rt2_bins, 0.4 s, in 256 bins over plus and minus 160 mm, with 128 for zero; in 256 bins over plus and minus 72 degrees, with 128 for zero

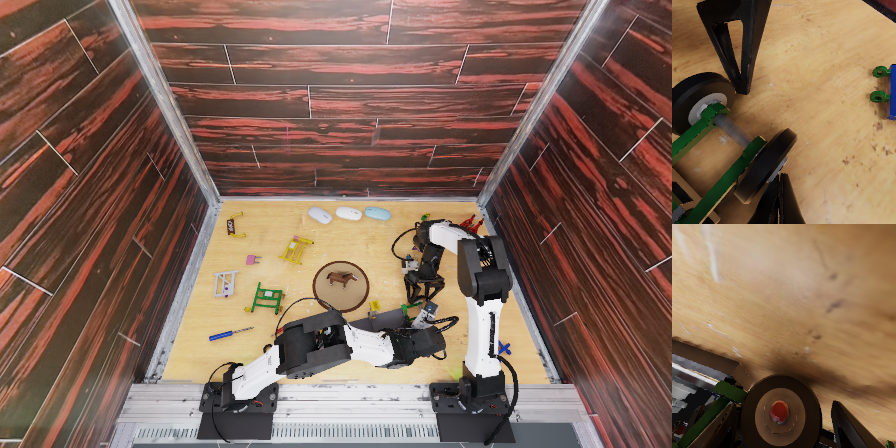R 275 -220 35, -55 17 -82, 23 -91 -35, 70. L 183 -224 30, 57 -55 -61, -61 -78 13, 0. Camera -114 51 911, 62 0 -78, 0 -100 0

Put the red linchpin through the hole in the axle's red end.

0 128 128 128 128 128 128 67 139 144 189 126 128 131 107
